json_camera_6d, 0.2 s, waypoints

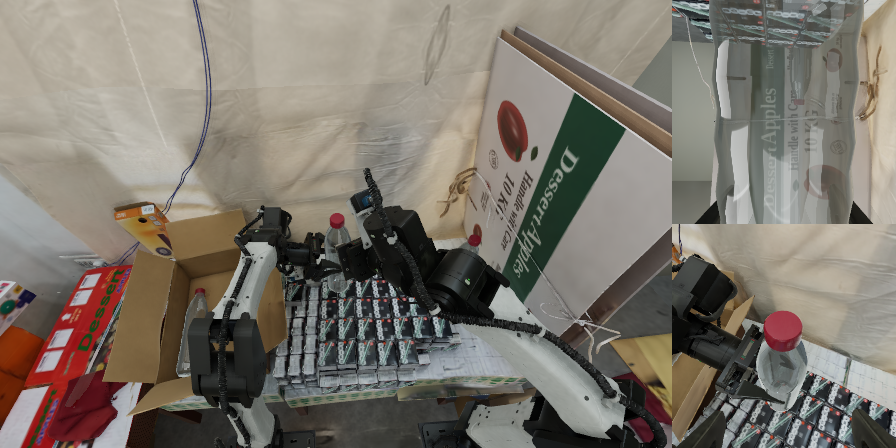R 41 35 569, -38 -21 90, 88 -37 29, 79. L 9 89 725, 94 14 32, -12 -72 68, 56. Camera 916, -2 -66 -75
{"right": {"position": [0.041, 0.035, 0.569], "rotation": [-0.271, -0.904, -0.330, 0.884, -0.370, 0.287], "gripper": 0.079}, "left": {"position": [0.009, 0.089, 0.725], "rotation": [-0.329, 0.679, 0.657, -0.124, -0.721, 0.682], "gripper": 0.056}}

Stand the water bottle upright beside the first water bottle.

{"right": {"position": [0.027, 0.024, 0.589], "rotation": [-0.270, -0.903, -0.334, 0.883, -0.370, 0.289], "gripper": 0.080}, "left": {"position": [0.009, 0.089, 0.725], "rotation": [-0.329, 0.676, 0.659, -0.123, -0.723, 0.680], "gripper": 0.016}}
